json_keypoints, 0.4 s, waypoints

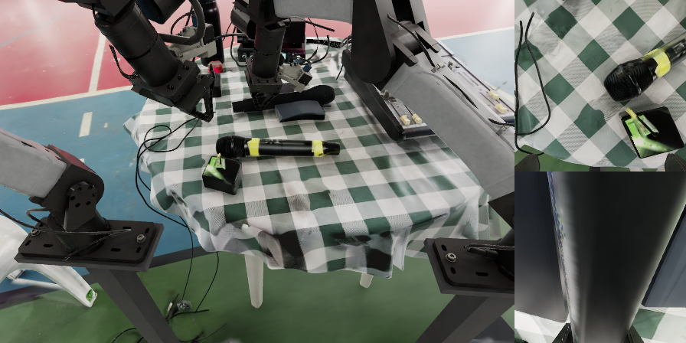R 407 83 25, 13 19 -97, -94 -28 -18, 34. L 201 180 133, 36 -20 -91, -50 -87 0, 89. Camera -252 0 412, 72 11 -68, 10 -99 -5
{"right": {"points": [391.1, 59.7, 142.1, 432.4, 90.6, 30.4, 381.2, 75.2, 20.4]}, "left": {"points": [158.4, 203.9, 243.1, 174.0, 132.7, 133.2, 228.2, 227.3, 133.7]}}

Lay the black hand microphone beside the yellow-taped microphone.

{"right": {"points": [388.3, 58.2, 163.0, 416.4, 84.9, 48.5, 389.6, 76.7, 43.6]}, "left": {"points": [157.9, 203.3, 242.7, 173.7, 131.5, 133.0, 228.7, 227.1, 133.8]}}
